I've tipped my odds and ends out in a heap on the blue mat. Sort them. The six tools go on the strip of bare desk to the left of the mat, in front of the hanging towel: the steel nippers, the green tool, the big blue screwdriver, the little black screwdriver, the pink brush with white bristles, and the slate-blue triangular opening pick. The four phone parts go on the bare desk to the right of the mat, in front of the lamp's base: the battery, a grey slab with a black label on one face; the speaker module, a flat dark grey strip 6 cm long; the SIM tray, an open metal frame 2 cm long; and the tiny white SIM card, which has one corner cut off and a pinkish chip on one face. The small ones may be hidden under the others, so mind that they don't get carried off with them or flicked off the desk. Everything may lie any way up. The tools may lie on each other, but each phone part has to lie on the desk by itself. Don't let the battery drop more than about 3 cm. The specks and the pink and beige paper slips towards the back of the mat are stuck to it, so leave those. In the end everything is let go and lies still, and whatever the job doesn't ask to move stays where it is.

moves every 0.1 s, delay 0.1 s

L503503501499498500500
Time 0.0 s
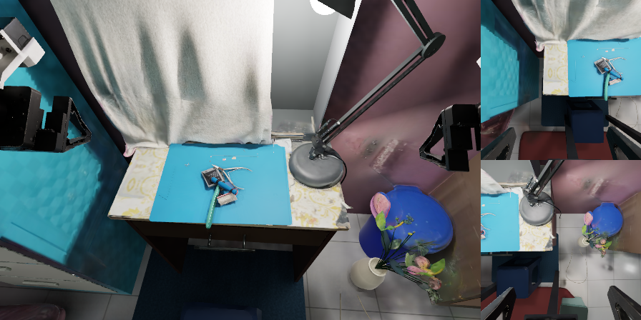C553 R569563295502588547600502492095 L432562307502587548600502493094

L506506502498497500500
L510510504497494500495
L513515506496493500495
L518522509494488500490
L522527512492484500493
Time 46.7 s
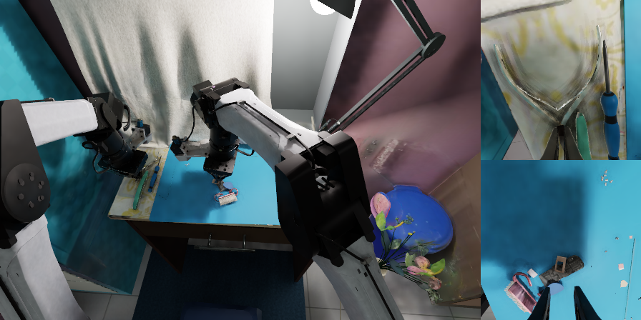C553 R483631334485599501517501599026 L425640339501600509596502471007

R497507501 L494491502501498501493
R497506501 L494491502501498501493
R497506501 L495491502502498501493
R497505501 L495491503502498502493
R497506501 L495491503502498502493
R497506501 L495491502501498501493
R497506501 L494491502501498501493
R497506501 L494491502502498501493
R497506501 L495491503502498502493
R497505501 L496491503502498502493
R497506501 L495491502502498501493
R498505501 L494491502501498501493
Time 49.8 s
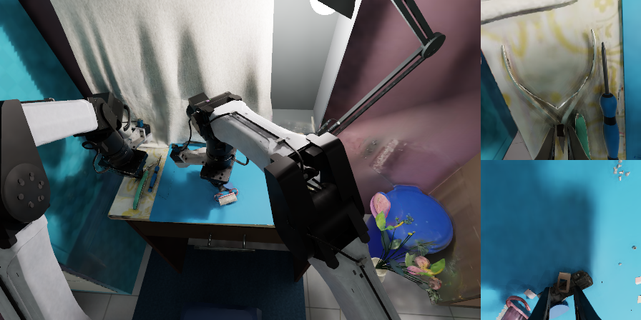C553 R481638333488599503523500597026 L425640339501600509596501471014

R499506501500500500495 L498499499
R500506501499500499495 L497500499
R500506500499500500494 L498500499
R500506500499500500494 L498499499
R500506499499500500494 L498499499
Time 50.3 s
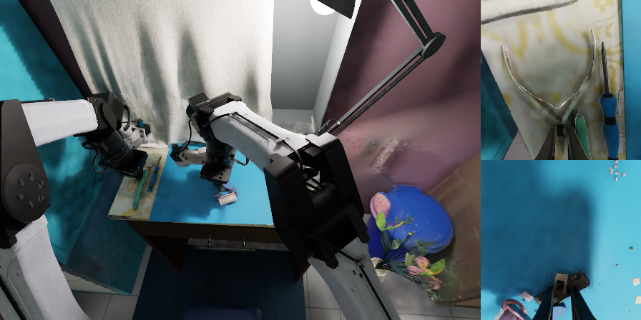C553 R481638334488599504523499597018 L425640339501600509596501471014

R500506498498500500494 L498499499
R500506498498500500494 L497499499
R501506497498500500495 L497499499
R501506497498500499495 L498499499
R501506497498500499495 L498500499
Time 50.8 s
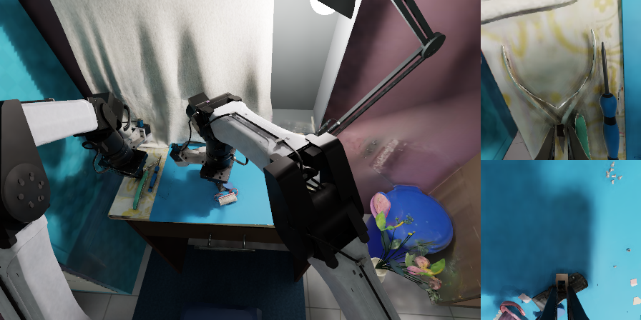C553 R481638334488599505523498597011 L425640339501600509596501471014

R501506497498500499495 L498500499
R501506497498500500507 L498499499
R501506497 L498499499
R501506497 L498499499
R501506497 L498500499
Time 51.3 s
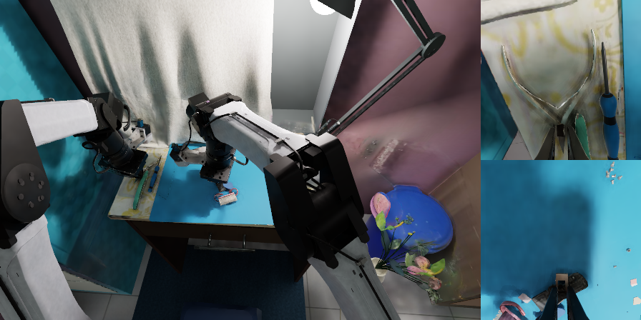C553 R481638334488599505523498597011 L425640339501600509596501471014

R501506497 L498499499
R501506497 L498499499
R501505497 L498499499
R501506497 L498499499
R501505497 L498500499
R501506497 L498500499
R501506497 L498499500
R501505497 L498499500
R501505497 L498499500
R501499497 L498493500
R501492497 L498487500
R501481497499500500500 L498471500
R501469497500500501500 L498456499
R503462499502501502500 L493444495500499501500
R505458500503503503500 L489437488500500502500
R514456499504508504500 L485438475498500502500
R521451499505513505500 L479443467496500502500
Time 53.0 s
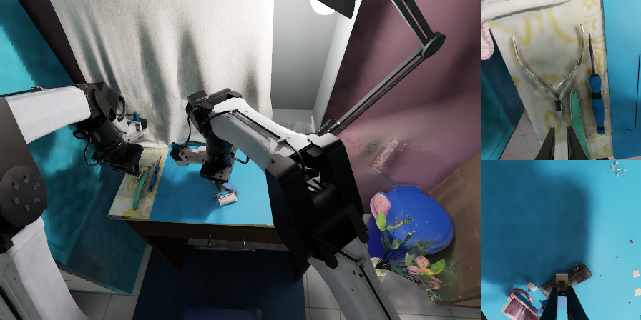C553 R482635332490599502524501597011 L425631337502600504595499470014

R535455499506520505500 L480454469496500502500
R543462503507526506500 L484463474497500503500
R558472504508535506500 L491474485499501503500
R565476505509540506500 L494481493502501503500
R572477504510546505500 L494487497503501503500
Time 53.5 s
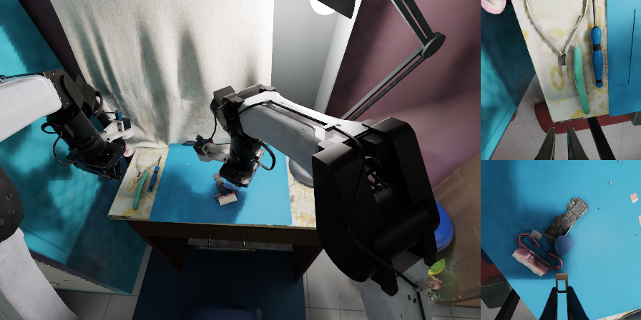C553 R498629325490599502549503587011 L420623328503600497596496471014

R574475506512549505500 L494491498503500503500
R574475507513549505500 L494494499504500503500
R574477506513549504500 L494496501504500503500
R560485507512541504500 L493496502505500503500
R547493508511533503500 L493495503505500504500
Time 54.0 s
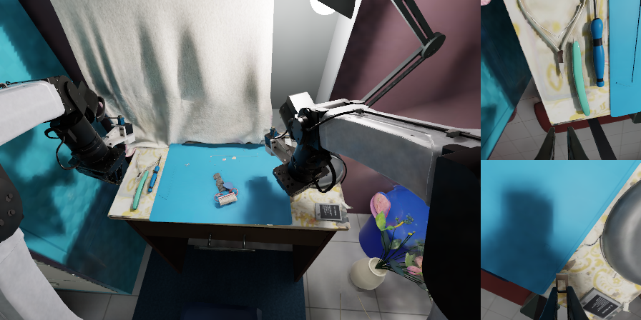C553 R529628319493599511590502544011 L420626326503600495595496470014

R528503510509521502500 L493493503505499504500
R515508512509512501500 L493490503504499503500
R507507515509507501500 L493487504504499503500
R505507515509504500500 L494486503504499503500
R504506514508503500500 L494486503504499503500
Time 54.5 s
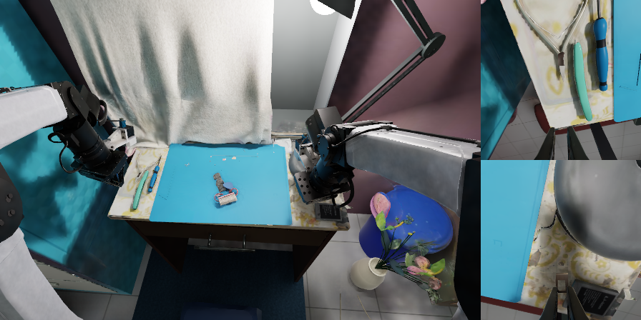C553 R538634318495599515597502523011 L420628326503600496595496470014

R504506512506502500500 L493486503504499503500
R505503512505502500500 L494486502504499503500
R504500512505502500500 L494486502503499503500
R504497510505501500500 L494486502503499503500
R504495509505501499500 L494486502503499503500
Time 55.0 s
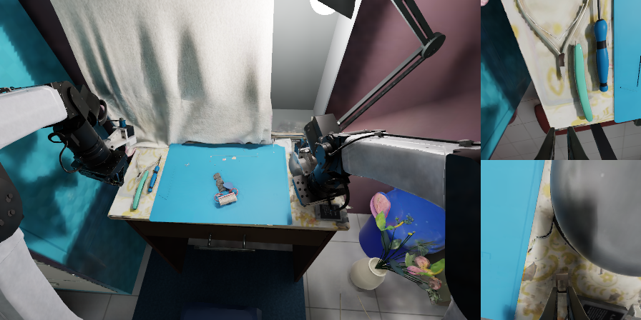C553 R538638319494598517598502522011 L420628327503600497595496470014

R504494508504501499500 L494486502503499503500
R504493508504501499500 L494486501503499503500
R505493508504502499500 L494486502503499503500
R505493508504502499500 L495487502503499502500
R505493508504502500500 L496488502503500502500
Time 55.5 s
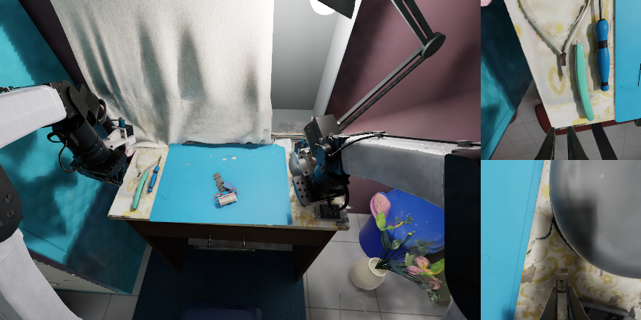C553 R538639319495598518598501522011 L420628327502600497595497470014

R506493508504501500500 L497488502503500502500
R505493507504501500500 L497488502503500501500
R504493507503501499500 L497488502503500501500
R504493507503501499500 L498488502503500501500
R504493507503501500500 L497488502503500501500
R505492508504501500500 L498488502503500501500
R505492507504501499500 L498488502503500501500
R504493507503501499500 L498488502503500502500
R504493507503501500500 L497488502503500502500
R505492507504501500500 L498489502503500501500
R505492508504501500500 L498489502503500501500
R504493507503501499500 L498489502
R505492509504501500500 L504488501503502501500
R506492511504501499500 L510487501503504501500
R507492512504501499500 L527485498503511501500
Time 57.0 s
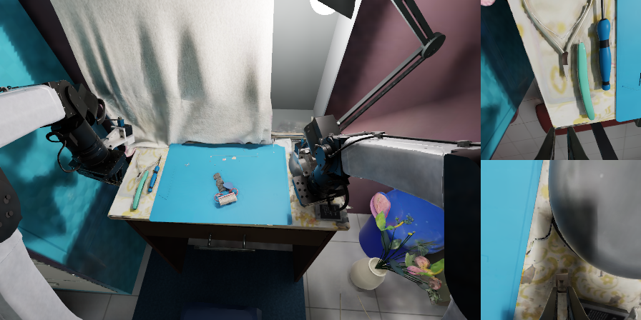C553 R538639319495598518598501522011 L420627327501600498595498470014

R508492513504501499500 L543485496502517501500
R508491514504501500500 L565484492501525501507
R508491514504501500500 L575483491501529500507
R507491513504500500514 L579483488501531500509
R505491511504500499508 L579483487501532500505
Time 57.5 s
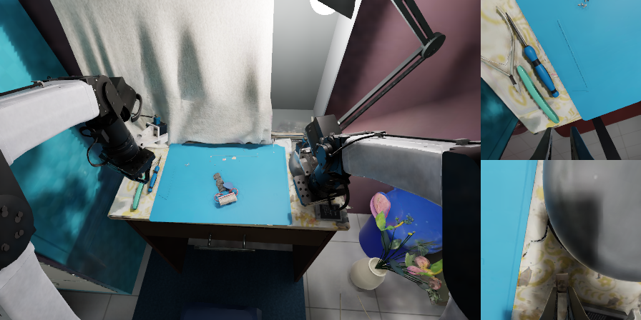C553 R539639320495598518598501521013 L441623326500600499584499446021

R505484511504500499500 L579484486500532500507
R505477511504500499500 L579483487500532500505
R506461511504500499500 L575481492501530500507
R507448509504500499500 L570485494501528500505
R515442499499500498500 L553501493499522501500
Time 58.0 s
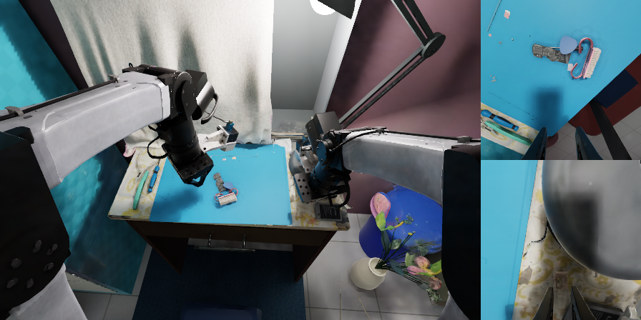C553 R539637320495598517598502521020 L474617321501600502553501415032

R523440488495500497500 L539513492498517502500
R530447477490500496500 L521522495498510502500
R533457468486499495500 L512526500499506501500
R527466469487498495500 L506526503500503500500
R521471475491498496500 L503528501
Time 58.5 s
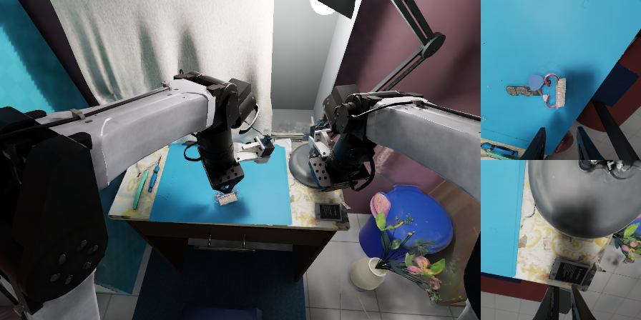C553 R546623316497600506598501519020 L487621319500600500537500407033

R514479484496498497500 L502524502
R510485492 L502520502
R508490499503498499500 L503515503
R507494501504498499500 L502513501
R507498501504499499500 L502510501
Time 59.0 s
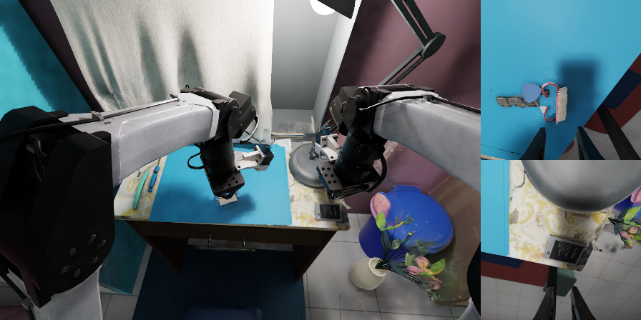C553 R548622311499600496598501520020 L487628319500600500537500407033

R507500503504499499500 L501509499
R507499505505499499500 L501507499
R507500506505499499500 L500507498
R507498506505499499500 L500507498
R507495506504499499500 L500507498
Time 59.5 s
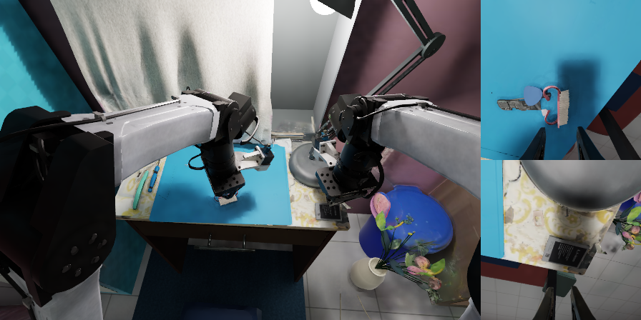C553 R548625310499600496598501520020 L487629320501600501537500407033

R507492506504499499500 L500506498
R507492505504499499500 L500506498
R507492505503500499500 L500506498
R507492505503500499500 L500506498
R507492504503500499500 L500506498
R507492504503500499500 L500506498
R507492504503500499500 L500505498
